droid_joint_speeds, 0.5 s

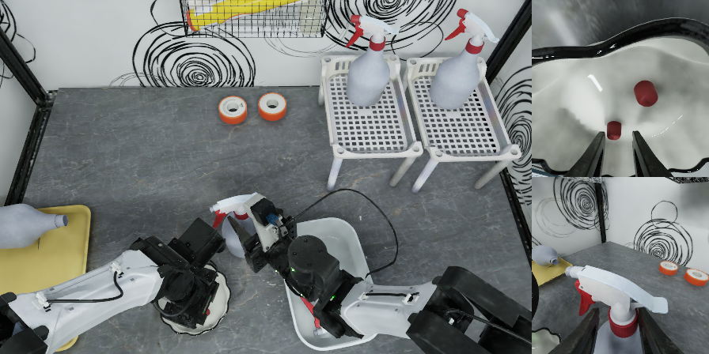R joints 49 102 35 58 8 1, 323 34 157, 74 66 -15, 67 -74 -1, 43. L joints -39 93 48 -41 10 -109, 188 112 30, -5 -18 -98, 94 -35 1, 30. Camera 6 1 845, 50 -1 -87, -2 -100 0

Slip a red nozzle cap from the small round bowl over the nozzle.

[0.00, 0.01, 0.01, 0.00, 0.00, 0.00, 0.53, 0.00, 0.00, 0.00, 0.00, 0.00, 0.00, 0.68]
